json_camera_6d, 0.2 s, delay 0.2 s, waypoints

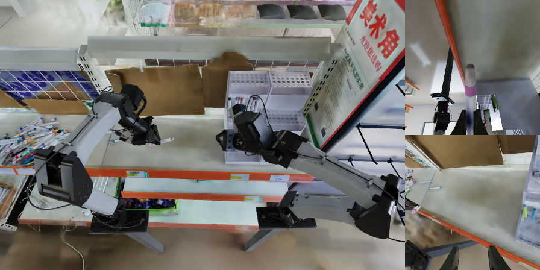R 69 10 770, -53 -11 84, 85 -1 53, 34. L -165 24 829, 48 49 73, 9 -85 51, 9. Camera 888, -1 -54 -84
{"right": {"position": [0.069, 0.010, 0.770], "rotation": [0.046, -0.994, -0.095, 0.849, -0.011, 0.528], "gripper": 0.034}, "left": {"position": [-0.165, 0.024, 0.829], "rotation": [-0.871, 0.180, 0.457, 0.094, -0.852, 0.514], "gripper": 0.009}}

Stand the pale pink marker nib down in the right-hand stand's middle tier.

{"right": {"position": [-0.051, 0.012, 0.755], "rotation": [0.180, -0.979, -0.097, 0.673, 0.051, 0.738], "gripper": 0.034}, "left": {"position": [-0.144, 0.015, 0.812], "rotation": [-0.811, 0.217, 0.544, 0.115, -0.852, 0.511], "gripper": 0.000}}
